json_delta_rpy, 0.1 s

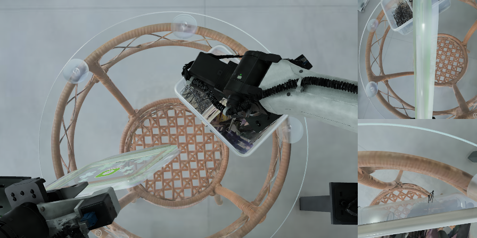R 191 -150 44, 18 -24 -95, -80 -60 0, 29. L 7 135 250, 47 -46 -76, -88 -34 -33, 11. Camera -8 -6 854, 20 1 -98, 2 -100 -1

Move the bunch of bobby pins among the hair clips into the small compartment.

{"right": {"position": {"x": -0.2, "y": 0.0, "z": -0.4}}, "left": {"grip": 0.00}}
